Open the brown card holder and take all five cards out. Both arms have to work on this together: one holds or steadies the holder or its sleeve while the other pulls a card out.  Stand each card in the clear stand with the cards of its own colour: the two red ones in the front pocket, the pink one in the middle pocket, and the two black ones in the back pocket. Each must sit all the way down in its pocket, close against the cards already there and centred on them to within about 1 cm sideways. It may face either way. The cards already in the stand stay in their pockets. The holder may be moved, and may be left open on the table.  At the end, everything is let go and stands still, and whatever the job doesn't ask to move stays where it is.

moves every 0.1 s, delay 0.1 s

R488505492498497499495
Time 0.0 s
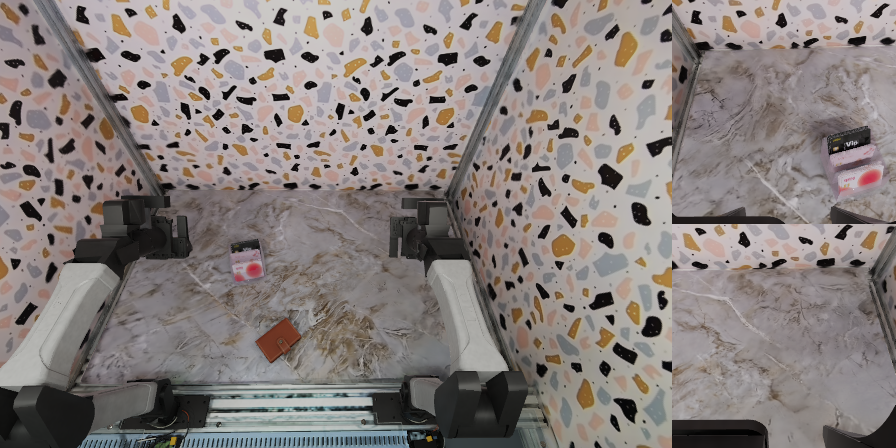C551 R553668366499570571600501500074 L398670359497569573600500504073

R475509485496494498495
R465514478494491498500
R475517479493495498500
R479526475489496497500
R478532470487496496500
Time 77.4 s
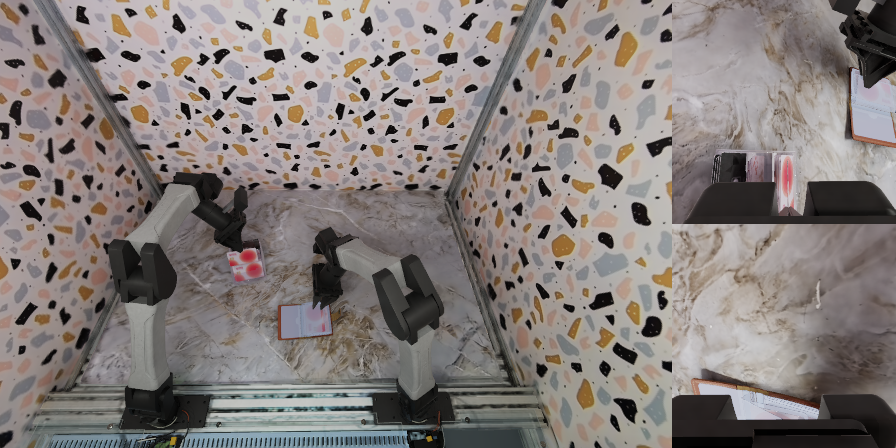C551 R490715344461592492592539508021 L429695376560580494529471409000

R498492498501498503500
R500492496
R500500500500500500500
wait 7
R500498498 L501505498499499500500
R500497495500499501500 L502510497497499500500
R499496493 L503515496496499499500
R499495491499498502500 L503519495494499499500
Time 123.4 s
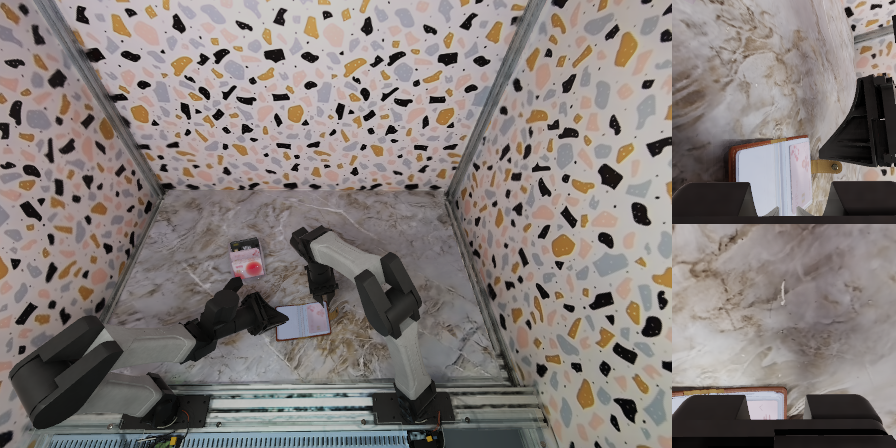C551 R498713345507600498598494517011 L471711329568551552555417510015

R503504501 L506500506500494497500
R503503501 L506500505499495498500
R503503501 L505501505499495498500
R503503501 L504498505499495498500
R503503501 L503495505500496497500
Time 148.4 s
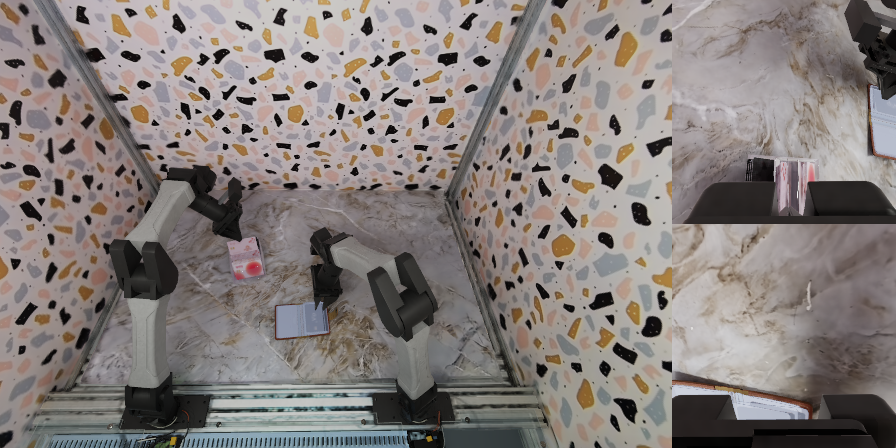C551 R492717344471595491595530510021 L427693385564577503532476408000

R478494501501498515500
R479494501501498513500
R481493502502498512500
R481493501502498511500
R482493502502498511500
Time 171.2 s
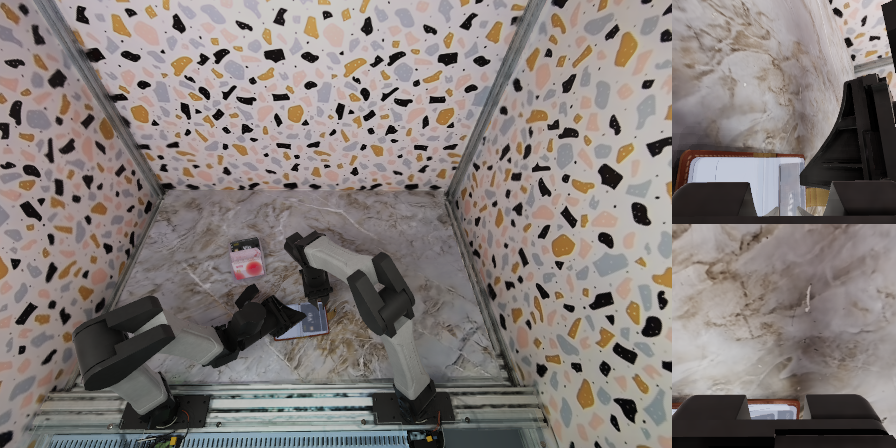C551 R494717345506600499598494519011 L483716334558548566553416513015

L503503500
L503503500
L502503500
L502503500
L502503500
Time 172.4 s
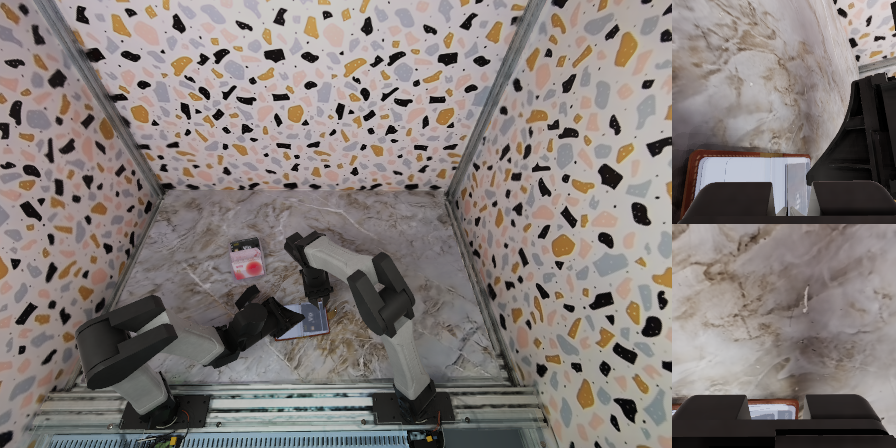C551 R494717345507600499598493519011 L483717334556549567555417514002

L504498500
L504498501
L504498501
R500501500 L504498500
R502502500 L504498500
R503502500 L500499500
R504502500 L495501499
R504502500 L489501498
R504502499 L483501496
R504502499 L477501493
R504502499 L472501493
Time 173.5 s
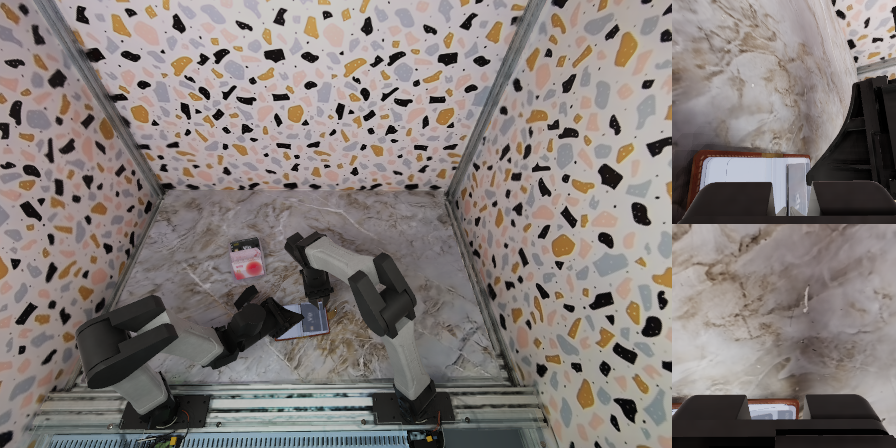C551 R494717345506600500598494519011 L482717334557548567553417514002

R504502499 L469500491
R504502499 L469500490
R505502499 L470500489500502503499
R505502499 L471499489500503503499
R506502499 L474497488499503503499
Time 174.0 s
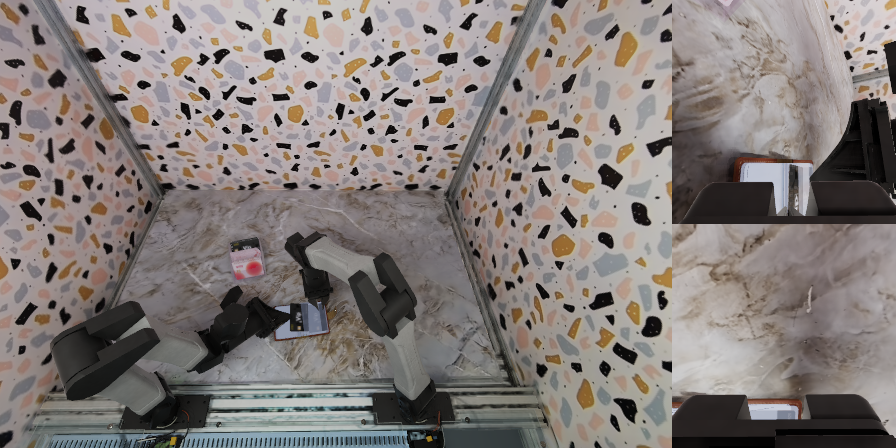C551 R493717345505600500598495519011 L473714334557545569551415514001

R506502499 L476497487499504504500
R504502499 L482494486498504504500
R503502499 L486493485497505505500
R502502499 L489498485496504505500
R502502499 L492500488496504505500
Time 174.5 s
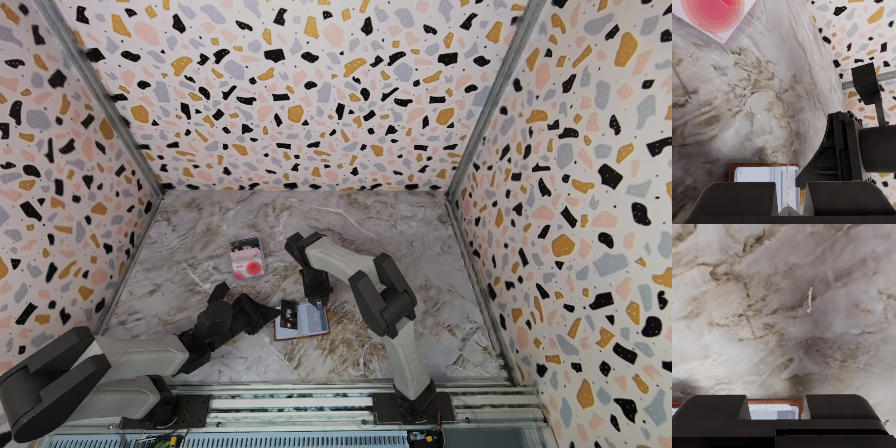C551 R493717345505600500598496519011 L467707333557543570550414512000

R501502498 L495500491496504505500
R501502498 L497496494498504503500
R500502498 L499491496499503502500
R500502498 L499490497500503501500
R500502498 L500490497
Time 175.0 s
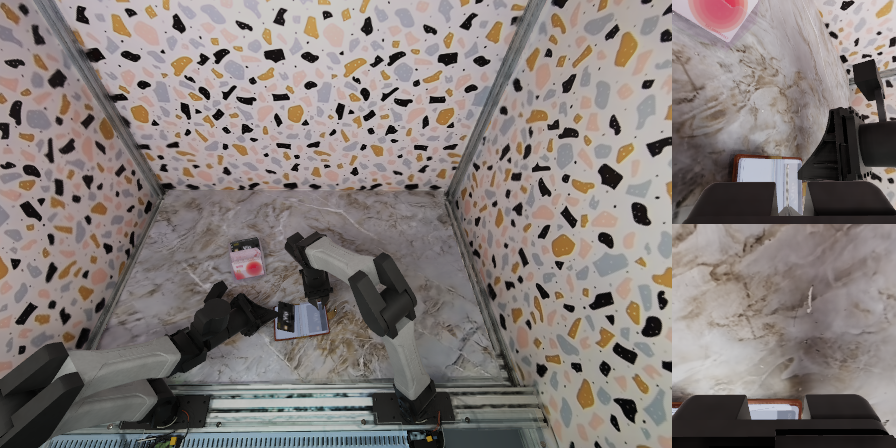C551 R493717345505600500598496519011 L466705331556548568553416515000

R500502499 L500490497
R500502499 L500492497
R500502499 L500494497
R500502499 L500496496
R500502499 L500496496
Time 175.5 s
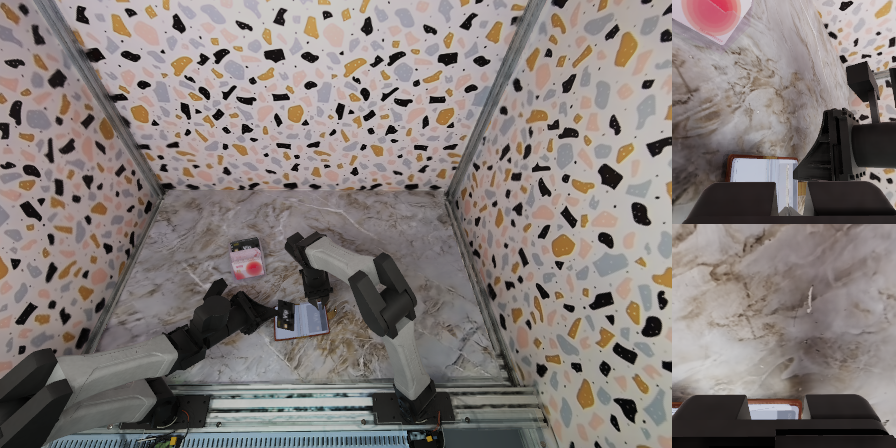C551 R493717345505600500598496519011 L466704331556548567553417516000

R500502499 L500495497501503500500
R500502499 L500494498502503500500
R500502499 L500494498502503499500
R500502499 L501493498502503499500
L501493498502503499500
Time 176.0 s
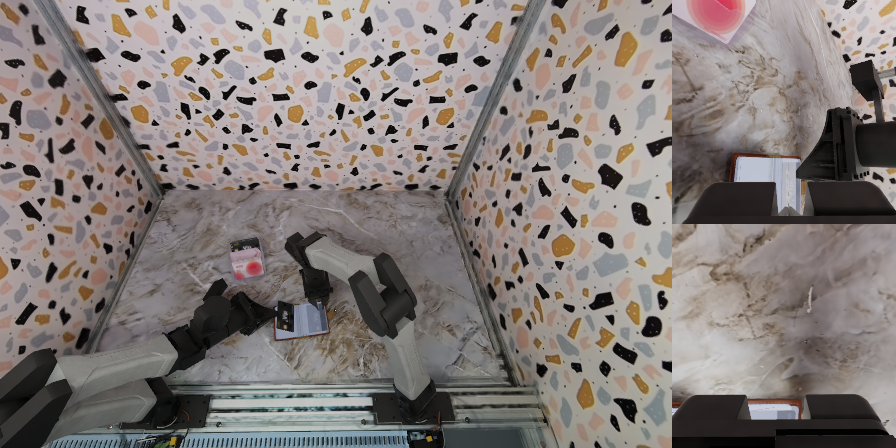C551 R493717345505600500598496519011 L466704331555550567554417516000

L501493498502503499500
L501493498502503499500
L501493498502503499500
L501494498502502499500
L500497499
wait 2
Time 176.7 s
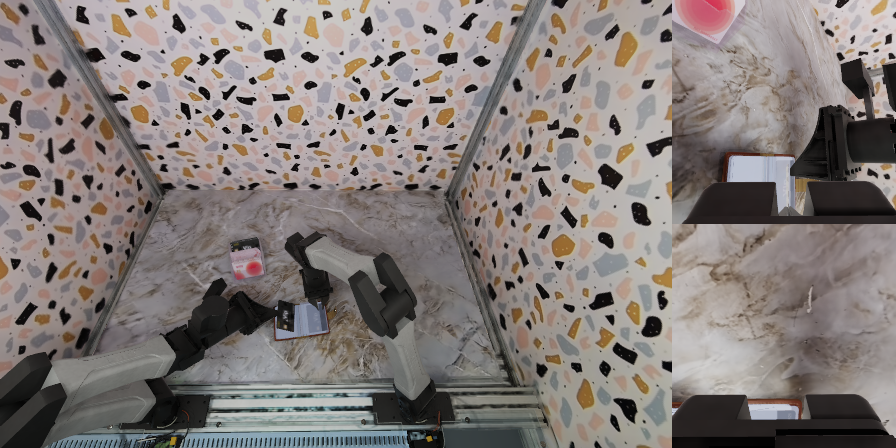C551 R493717345505600500598495519011 L466702330557548567553416514000

hold
hold
hold
hold
R499502500499500499505 L491493509503506504500
R499503500500501499505 L482486518506512508500
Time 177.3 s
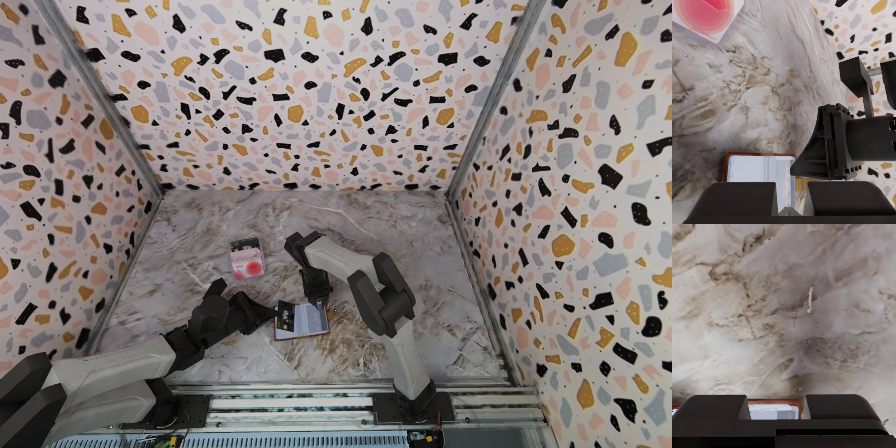C551 R493717345506600499598495519011 L466702330557548566554417513000

R497503500500501499507 L477479525509517511500
R496504500 L479477522510523512500
R495505500500501500506 L482482515509527514500
R494506500 L482490511506528516500
R495506500500501504500 L481496509505528517500
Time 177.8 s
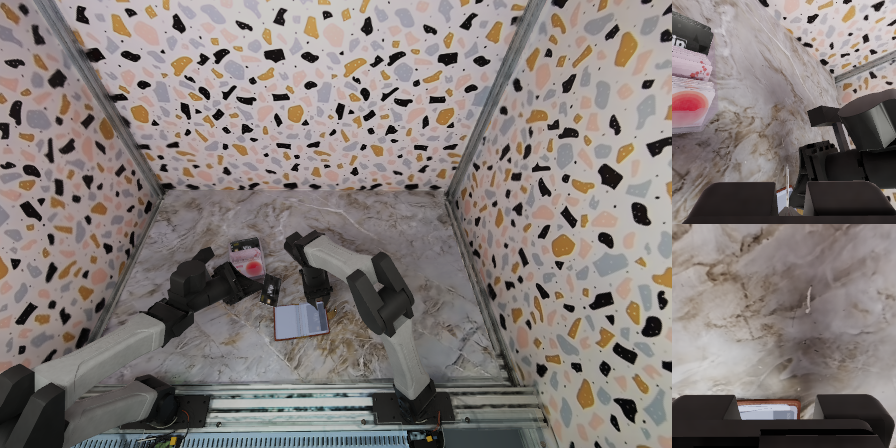C551 R494717345507600498598494519020 L453690347562545564565424490000

R495505500499501508500 L480497509504528517500
R495505500498501511500 L479496510504527516500
R494505499498501514500 L479495511504527515500
R494505499498500516500 L479496511505526515500
R494504500498500517500 L479498511504526515500
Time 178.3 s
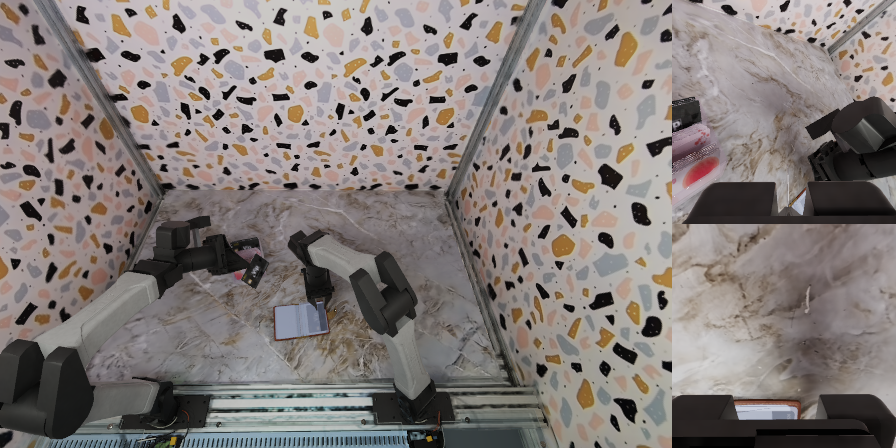C551 R494717345500600496599500517020 L443682356568550553571439466000

R494504500499499517500 L481501512504525515500
R494503499499498517500 L482503513504525515500
R495502500500498516500 L484506514504524514500
R495502500499498516500 L485507515504523514500
R495502499500498513500 L487510518504523514500
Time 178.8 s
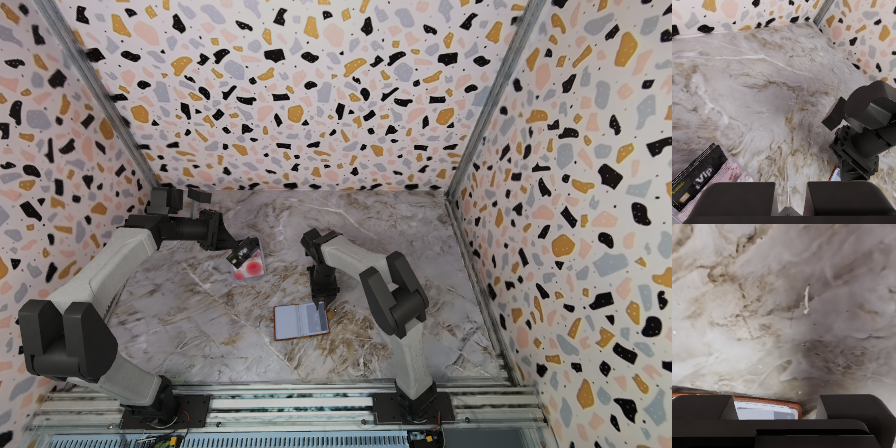C551 R494718345484598493597517515020 L434677368571557541568458439000

R495503499501498509500 L487512520504523514500
R495503499502497506500 L490516522504522514500
R496503500502497504500 L491519522504522515500
R496504500502498504500 L493522522504522515500
R496504500502498504500 L494524524504521516500
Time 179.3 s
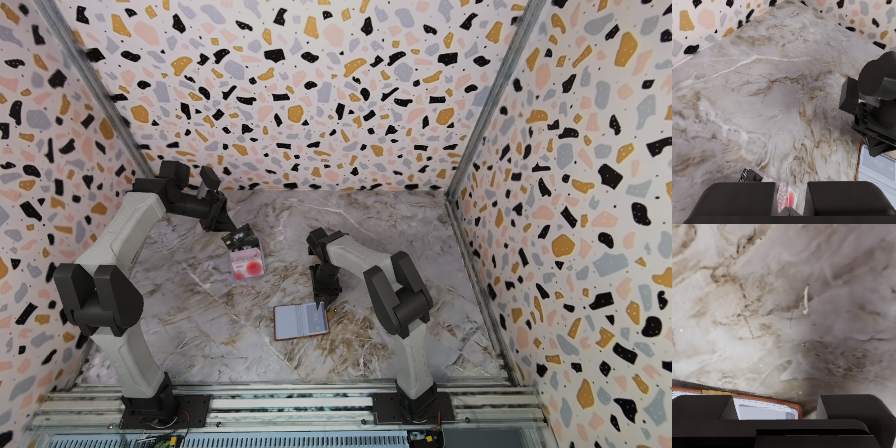C551 R494718345478597491596523514020 L429675382571564530554478419000

R496504500502498504500 L493527523504521517500
R496504500502498504500 L494529520503519517500
R496504500502498504500 L497527509500515514500
R496504501502498504500 L499529500496511511500
R496504500502498504500 L500530495492508508500
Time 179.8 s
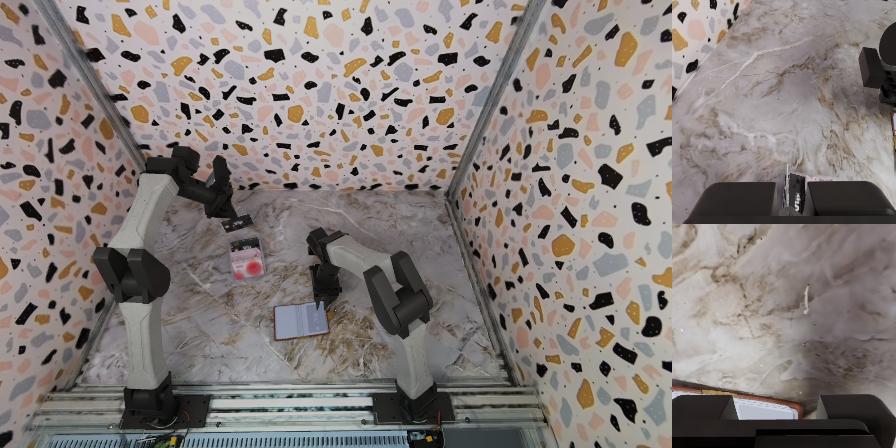C551 R494718345478597491596523514020 L426678395567570523537495407000

R496504500502498504500 L501532496491505506500
R496504500502498504500 L502533496491503504500
R496504501502498504500 L502533494490502504500
R496504501502498504500 L502531494491501503500
R496504500502498504500 L502533495490501503500
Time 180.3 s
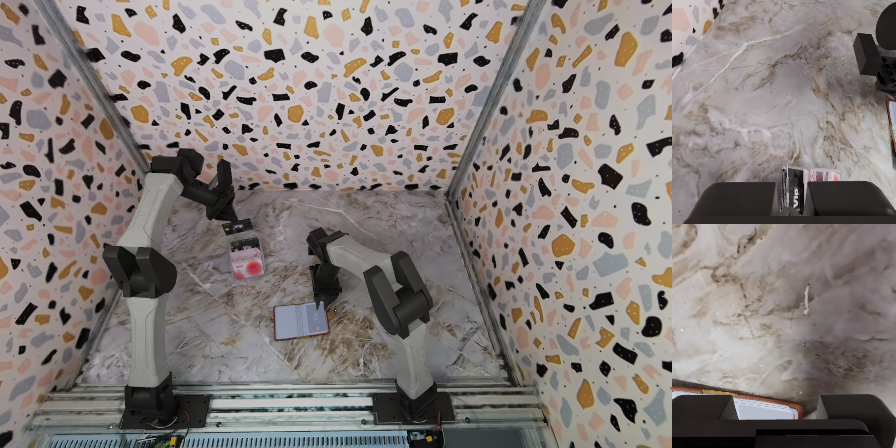C551 R493718345478597491596523514020 L425681394567572518533493406000

R496504501502498504500 L503535495490501502500
R496504501502498504500 L503532497492501502500
R496504500502498504500 L503530497492501502500
R496504500502498504500 L503525499494501502500
R496504500502498504500 L503522500495501502500
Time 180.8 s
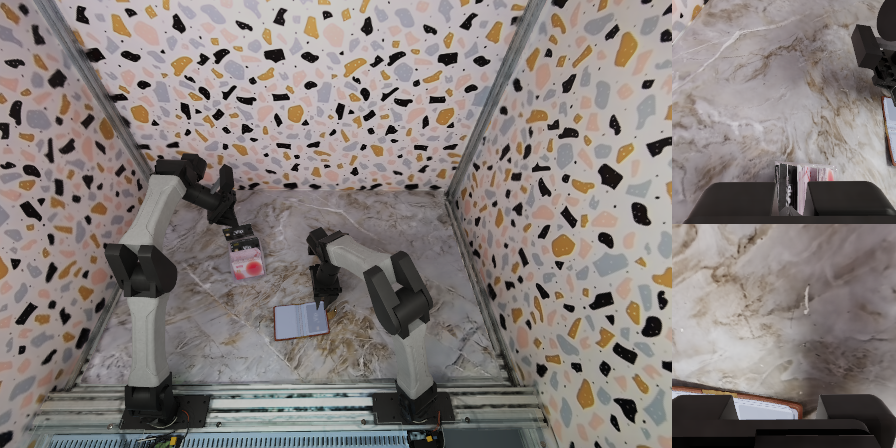C551 R493718345478597491596523514020 L425685392566573514533488406000

R496503501502498504500 L503522500495501502500
R496504501502498504500 L503522500495501502500
R496504501502498504500 L503522500495501502500
R496503500502498504500 L503522500495501502500
R496504500502498504500 L503520500496501502500
R496504500502498504500 L503514500497501502500
R496504500502498504500 L502507500
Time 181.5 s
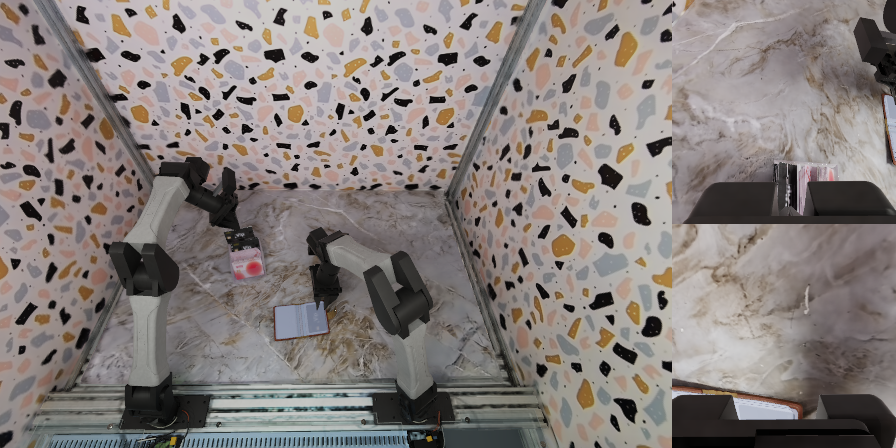C551 R493718345478597491596523514020 L425689392566574511533484407000

R496504501502498504500 L500503501
R496504501502498504500
R496504500502498504500
R496504500502498504500
R496504501502498504500
R496504500502498504500
R496504501502498504500
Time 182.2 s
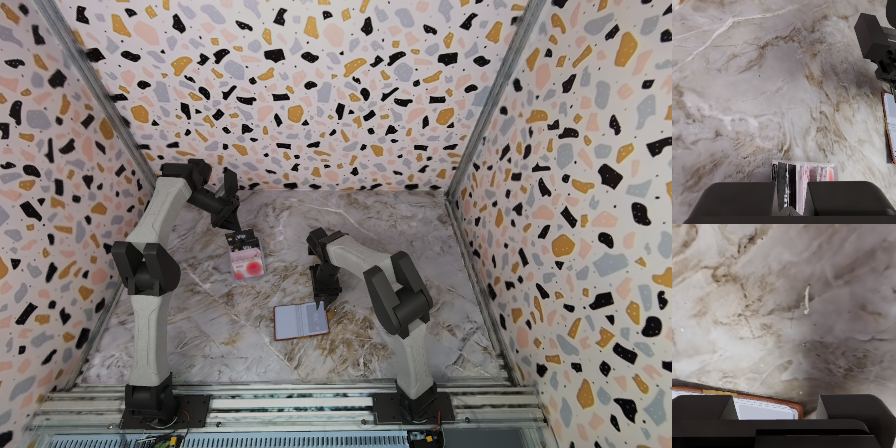C551 R493718345478597491596523514020 L426690392566575510533484407000

R496504501502498504500
R496504501502498504500
R496504500502498504500
R496504500502498504500
R496504500502498504500
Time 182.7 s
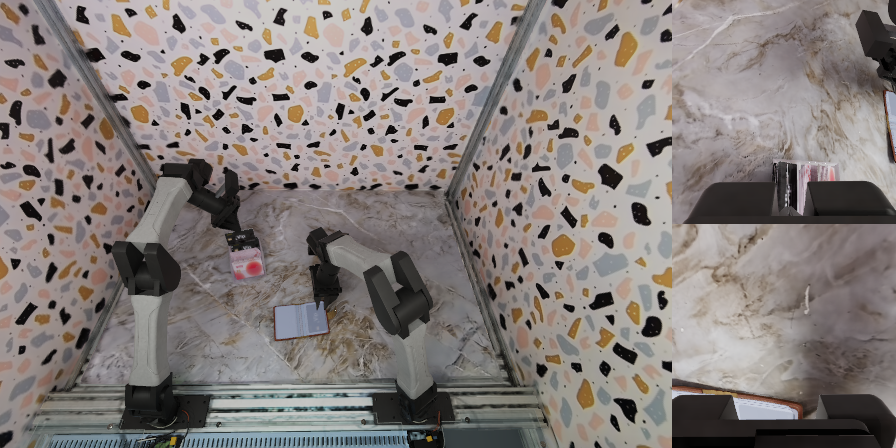C551 R493718345478597491596523514020 L426691392565575510533484407000

R496504501502498504500
R496504501502498504500
R496504501502498504500
R496503500502498504500
R497503500502498504500
R497503500502498504500
R496503501502498504500
R492499500502498507500
R488498500501498510500
R484498499501498513500
R483497499501499514500
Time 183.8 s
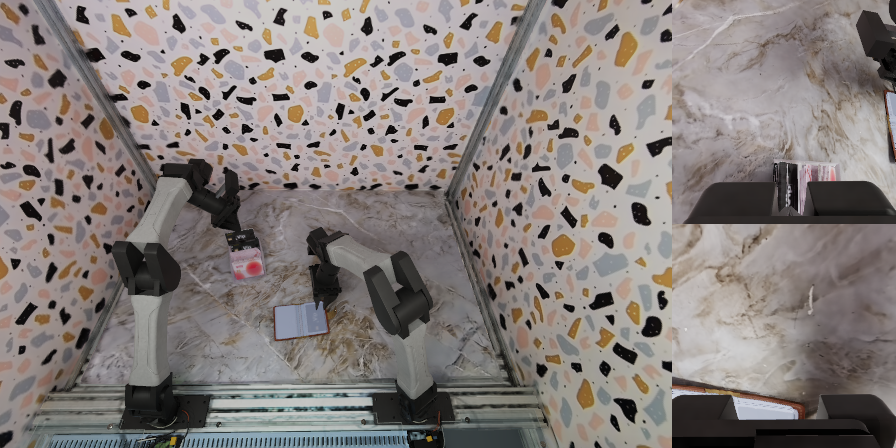C551 R492717345476597491596525514020 L426691392565575510533484407000

R484497499501499513500
R484496500501499513500
R482495500501498513500
R480494500502498514500
R481493500502498513500
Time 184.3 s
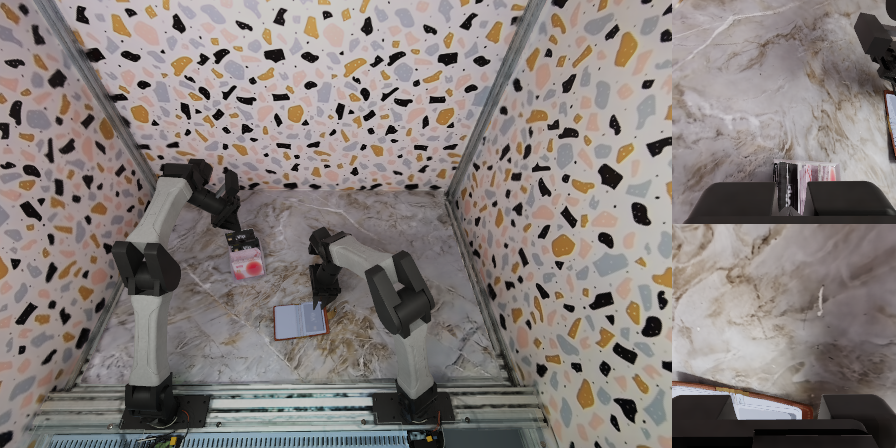C551 R491717345469594489594533512021 L426691392565575510533484407000

R484493500502498511500
R486493500503498510500
R489493500503498508500
R491494499502499507500
R491494499502499507500
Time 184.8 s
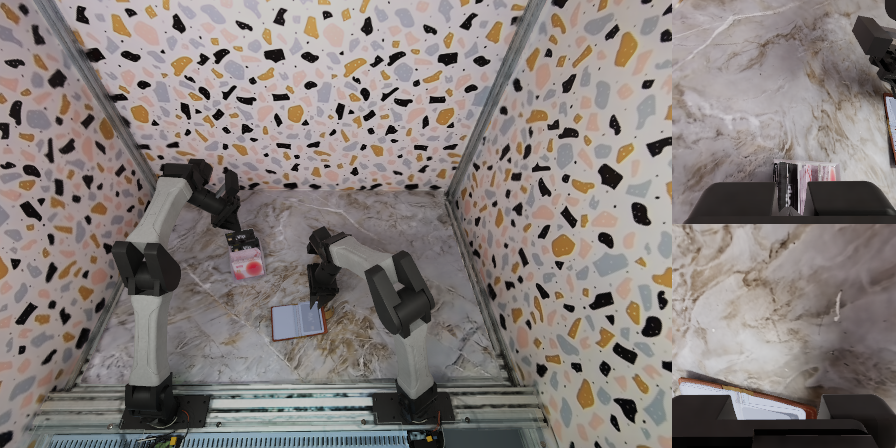C551 R488717345464593489592537513021 L426691392565575510533484407000

R491494499502499507500
R500500500500500500500
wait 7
R499498499501500502500 L501504499499500499500
R499496499501499503500 L502509498497500499500
R499495498502499505500 L502512497496500498500
R498494497502499506500 L503512498496500498500
R496491496502498506500 L504515498496500497500
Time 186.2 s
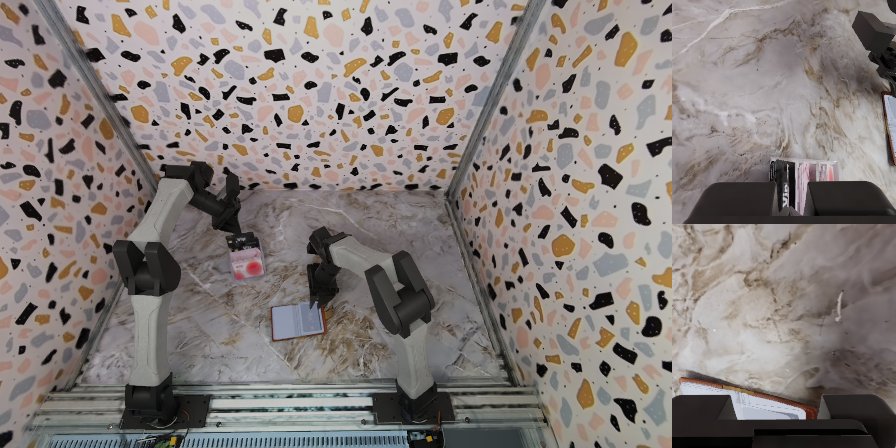C551 R488717345463592489592538513021 L426693391565576508533481407000

R494488496502498506500 L504516498495500497500
R494485496502498505500 L504517498495500496500
R493482496502498505500 L504517498494500496500
R491478496502499505500 L505521497493500496500
R490475496502499505500 L504523496492500496500
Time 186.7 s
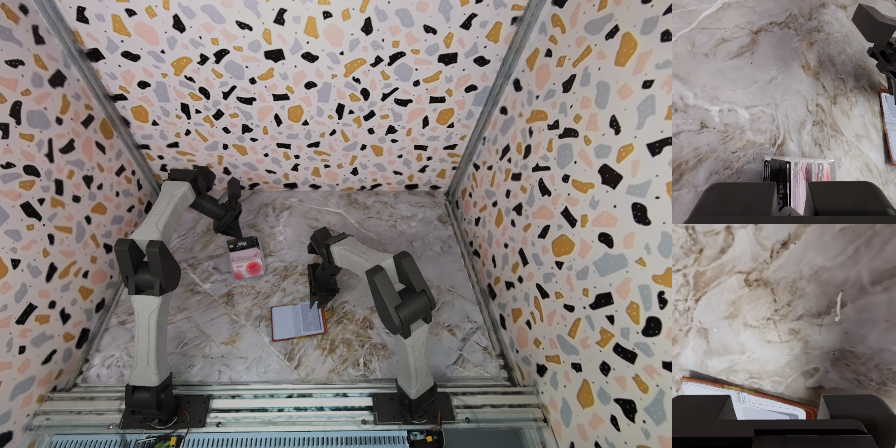C551 R488717345462592489591539513021 L426696390566575505532478408000

R486471495502498504500 L504523497493500496500
R482466495502498503500 L503520498494500497500
R478463494502499501500 L503516499495500497500
R478464494502500499500 L503513500496500497500
R476471491501501497515 L503513500496500497500
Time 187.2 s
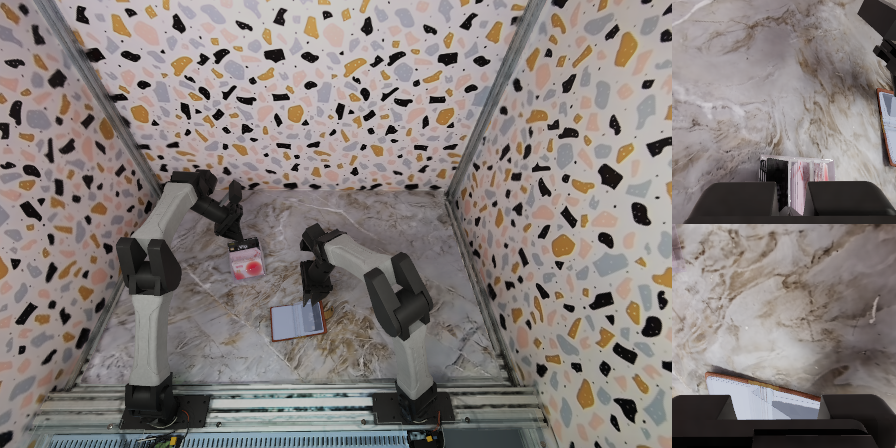C551 R482711345461592490590540516021 L426699388566575502532475409000

R474478489500502495515 L503513500496499497500
R474487489499503495521 L503513500496499497500
R477495489498503496513 L503513500496499497500
R483498490497504496507 L503510501496499497500
R489496494498504497500 L503509501496499497500
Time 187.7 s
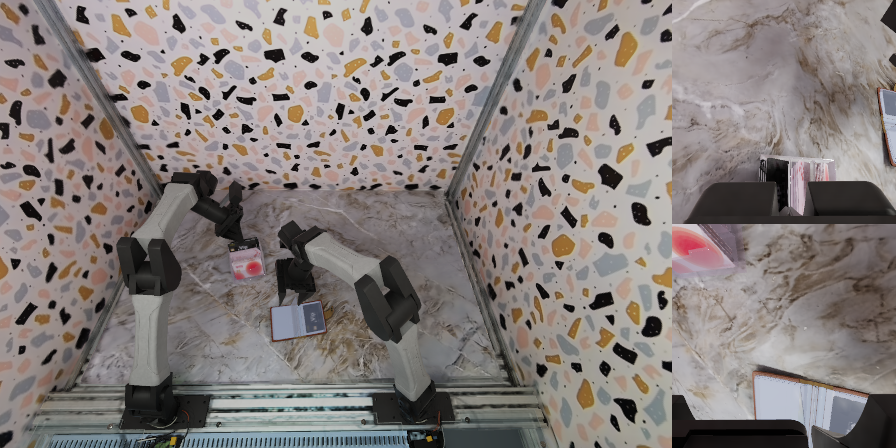C551 R470706342463593492591538519052 L426700388566575502532474409000

R490495496499503498500 L503509501496499497500
R491495496 L502509501496499497500
R492497496 L502509501496499497500
R492498496 L503509501496499497500
R492498497 L503509501497499497500
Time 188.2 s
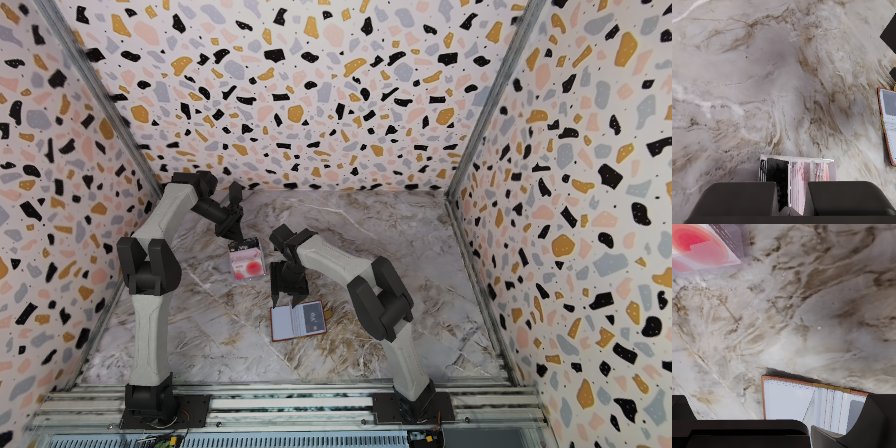C551 R466708341465593491592536517052 L426700388566575502532474409000

R491497498 L502509501497499497500
R490496498 L502509501497499497500
R492495499 L502509501497499497500
R494493501 L502509501496499497500
R496493502 L502509500496499497500
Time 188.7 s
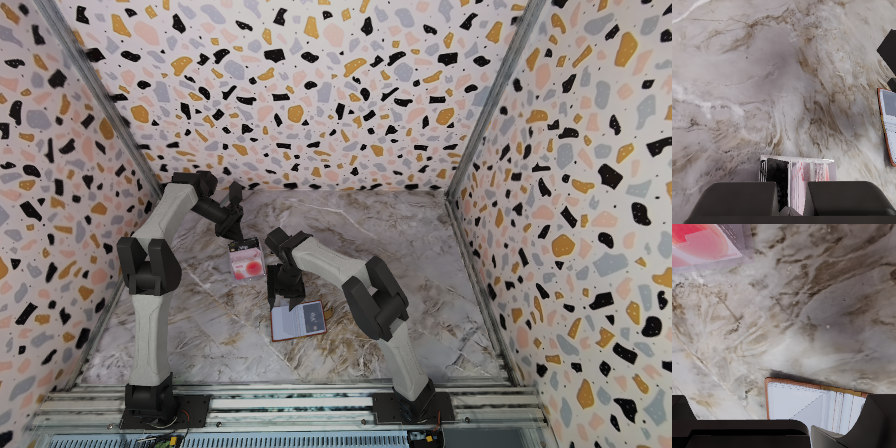C551 R464709340466593490592535516052 L427700388567574502532474409000

R496493502 L502509500497499498500
R497493501 L501507500497499498500
R497493502 L501506501497499498500
R497493502 L501505501498499498500
R497493502 L501505501
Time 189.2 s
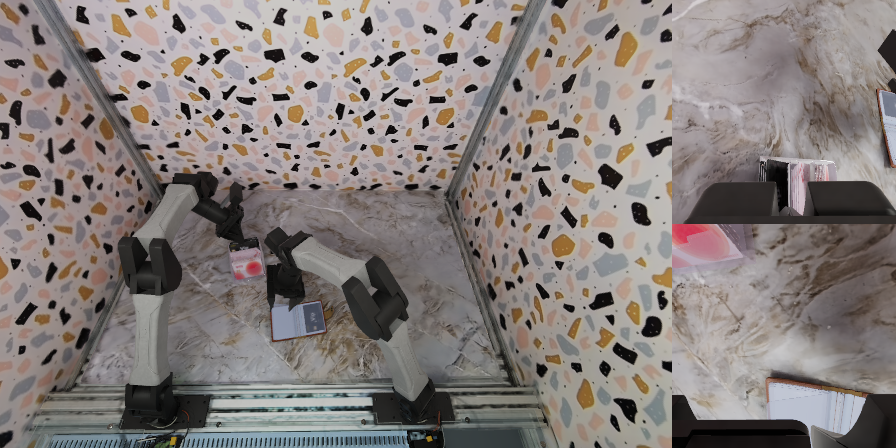C551 R464709340466593490592535516052 L427701388567574501531473409000

R497493502 L501505501
R497493501 L501506501
R497494501 L500506501
R498495500 L500506500
R499495499 L500506500
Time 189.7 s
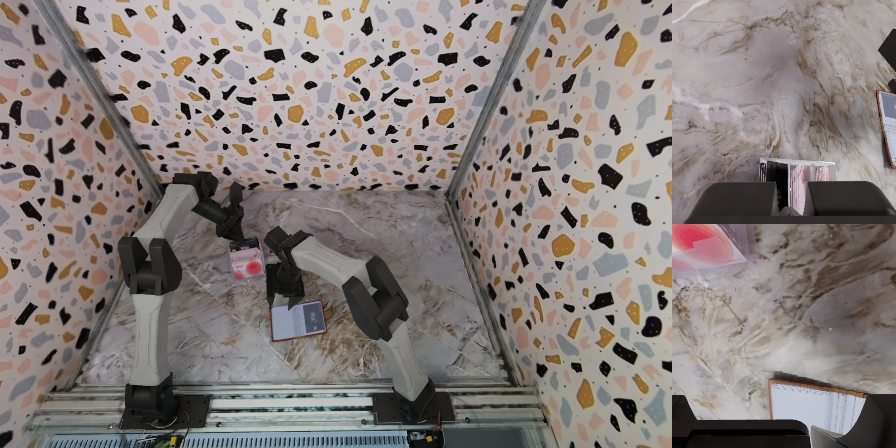C551 R464709341465593491592536515052 L427701389568573501531473409000

R499496499 L500506500
R499496499 L499505500
R499496499 L499505500
R499496499 L499505500
R499496499 L499505500
R499496499 L499505500
R499496499 L499505500
R499496499 L500505500
R500497498 L500505500
R501498498 L500504500
